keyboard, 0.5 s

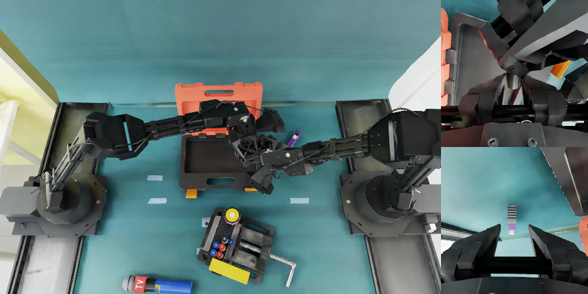R 191 817 372, 35 79 50, -82 -1 58, 41. L 56 801 341, 6 99 -14, 33 -15 -93, 21. Camera 873, -2 91 42, 100 2 0

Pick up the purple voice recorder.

R> d10 f21 w13 x1 L> d1 f20 w1 x21
